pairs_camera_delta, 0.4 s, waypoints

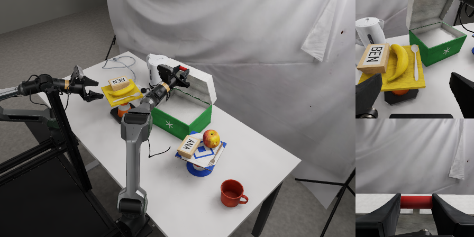R 24 -222 1296, 61 -64 46, 79 42 -45, 44. L -370 -133 1311, 83 6 56, 41 62 -67, 99. Camera 1037, 0 -74 -68

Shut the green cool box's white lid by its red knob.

R: position x=-35 y=+60 z=-5 rotation rx=-6.2 ry=-3.1 rz=+3.4 grip=-10 | L: position x=+1 y=-7 z=-7 rotation rx=+0.3 ry=+0.9 rz=-1.3 grip=+1
